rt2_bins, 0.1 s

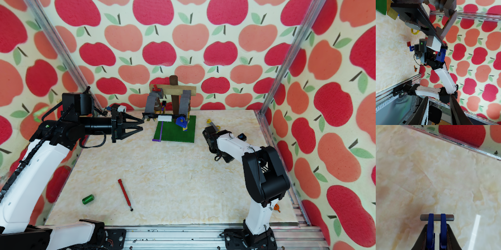R 352 -290 82, 25 -64 -73, -91 -40 4, 21. L 294 115 379, 28 -90 -32, 21 -27 94, 29. Camera -59 -56 798, 65 0 -76, 0 -100 0

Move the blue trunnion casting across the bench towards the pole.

0 124 136 127 128 128 139 255 128 128 128 128 128 128 180
